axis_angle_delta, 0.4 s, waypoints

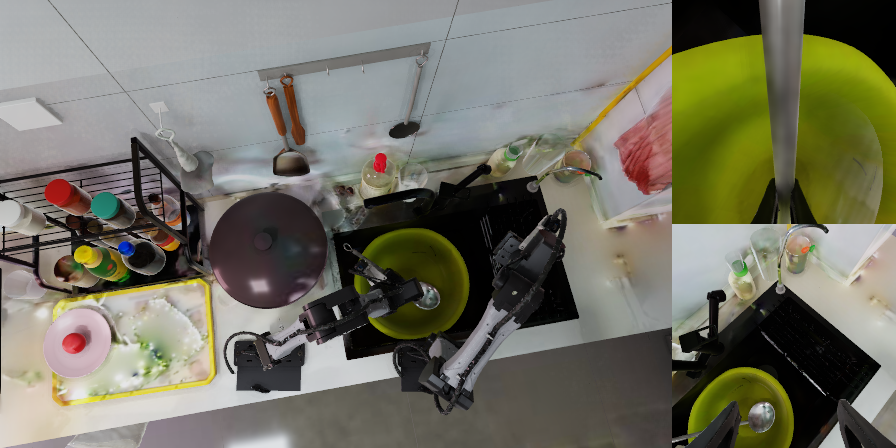R 237 -395 330, 52 -36 -77, -58 -82 0, 71. L 239 -112 -77, 57 -5 -82, 62 -63 47, 11. Camera -4 11 1423, 26 2 -97, 0 -100 -2

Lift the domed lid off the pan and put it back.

right position: 0.0 0.0 0.0; rotation: -0.59 -0.79 0.14 0.1; gripper: 7.2
left position: -0.1 0.7 -0.3; rotation: 0.89 0.35 -0.31 1.7; gripper: 0.0
